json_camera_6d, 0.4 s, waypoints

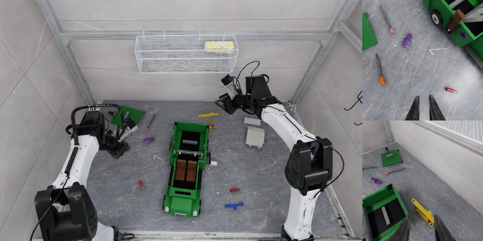R 165 -88 917, -65 -12 75, 66 -59 47, 33. L -220 108 850, 35 25 90, 73 53 -43, 15. Camera 899, 0 -63 -78
{"right": {"position": [0.165, -0.088, 0.917], "rotation": [-0.389, -0.797, -0.461, 0.655, -0.592, 0.469], "gripper": 0.033}, "left": {"position": [-0.220, 0.108, 0.850], "rotation": [0.589, -0.808, -0.003, 0.728, 0.533, -0.432], "gripper": 0.015}}

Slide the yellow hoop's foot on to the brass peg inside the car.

{"right": {"position": [0.165, -0.065, 0.976], "rotation": [-0.391, -0.792, -0.469, 0.655, -0.598, 0.463], "gripper": 0.032}, "left": {"position": [-0.218, 0.105, 0.842], "rotation": [0.590, -0.807, -0.016, 0.723, 0.538, -0.433], "gripper": 0.015}}
